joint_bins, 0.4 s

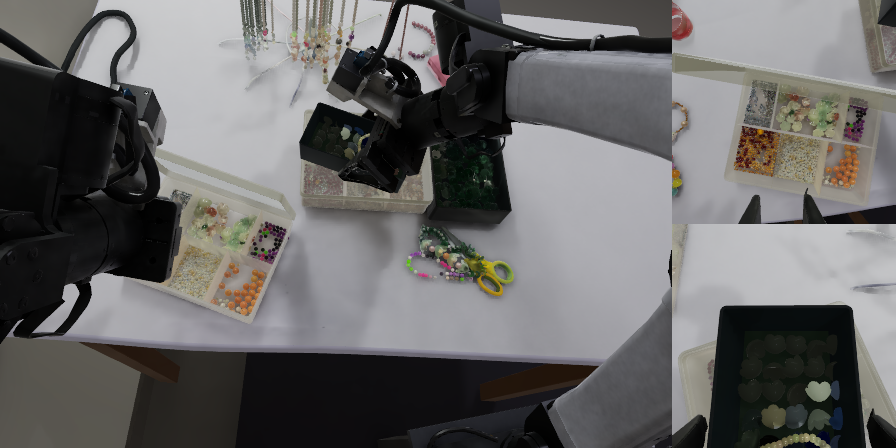R joints 3 107 64 -24 -32 -50, 395 -120 65, 31 56 -77, 87 -50 -2, 92. L joints -23 70 51 -42 -1 -3, 276 120 146, 46 -17 -87, -33 -94 1, 22. Camera 66 17 571, 40 -16 -90, -18 -98 9

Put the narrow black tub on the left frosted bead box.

128 128 128 128 128 128 172 108 116 89 168 126 130 60
